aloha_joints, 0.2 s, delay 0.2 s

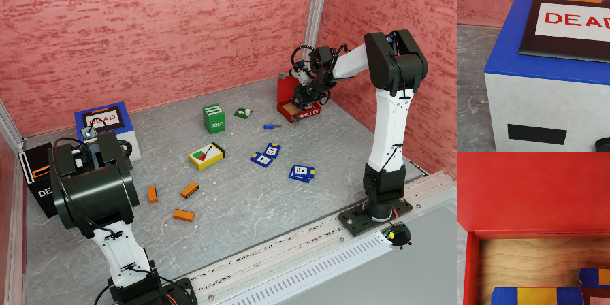R joints -10 108 67 -10 -8 -9, 472 -368 66, 63 3 -78, 3 -100 -1, 42. L joints 2 85 21 47 -2 -1, 392 326 123, 96 7 -28, 8 -100 1, 94. Camera -322 261 701, 68 -30 -67, -41 -91 -1
[0.037, 1.482, 0.374, 0.827, -0.042, -0.020, 1.00, -0.180, 1.883, 1.168, -0.182, -0.143, -0.162, 0.44]

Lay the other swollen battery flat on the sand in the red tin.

[0.037, 1.482, 0.374, 0.827, -0.042, -0.020, 1.00, -0.165, 1.951, 1.150, -0.078, -0.141, -0.161, 0.42]
